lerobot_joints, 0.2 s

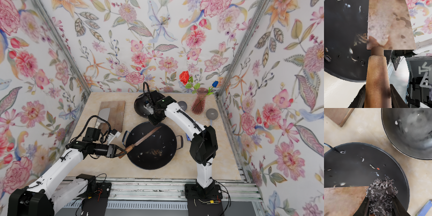R joints 37 110 105 -65 -5 -5, 345 -25 176, 22 28 -94, 69 -72 -5, 31. L joints -8 56 32 -44 60 -3, 159 135 144, 7 -88 -47, -35 -46 82, 33. Camera -124 -72 875, 64 0 -77, 1 -100 1
{"right_j1.pos": 37.1, "right_j2.pos": 110.3, "right_j3.pos": 105.4, "right_j4.pos": -65.0, "right_j5.pos": -5.3, "right_j6.pos": -5.5, "right_grip.pos": 33, "left_j1.pos": -8.1, "left_j2.pos": 56.2, "left_j3.pos": 32.4, "left_j4.pos": -44.1, "left_j5.pos": 60.0, "left_j6.pos": -2.6, "left_grip.pos": 35}

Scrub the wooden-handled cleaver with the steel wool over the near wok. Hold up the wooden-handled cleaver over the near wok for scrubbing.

{"right_j1.pos": 37.0, "right_j2.pos": 110.9, "right_j3.pos": 106.4, "right_j4.pos": -65.4, "right_j5.pos": -5.2, "right_j6.pos": -5.5, "right_grip.pos": 0, "left_j1.pos": -8.1, "left_j2.pos": 56.3, "left_j3.pos": 32.4, "left_j4.pos": -44.1, "left_j5.pos": 60.0, "left_j6.pos": -2.4, "left_grip.pos": 0}
